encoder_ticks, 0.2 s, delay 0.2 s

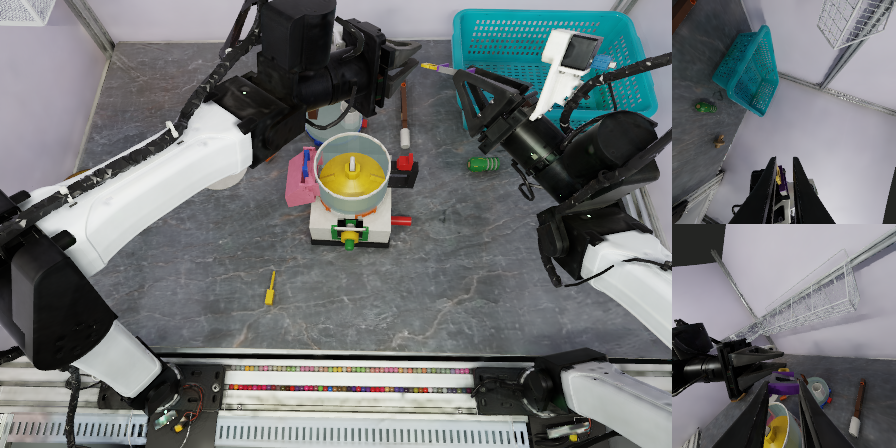R joints 11 70 35 44 -29 34, 364 -153 303, 76 64 15, 62 -62 -49, 28. L joints -38 103 87 1 17 -101, 410 -82 296, 53 -81 -26, 36 -6 93, 18. Camera 5 -2 693, 38 3 -92, 1 -100 -3
2176,2849,2445,2554,1714,2430,28,1615,3218,3037,2058,2246,904,18

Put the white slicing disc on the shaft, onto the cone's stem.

2158,2731,2461,2184,1723,2515,0,1639,3143,3081,1783,2207,1018,44
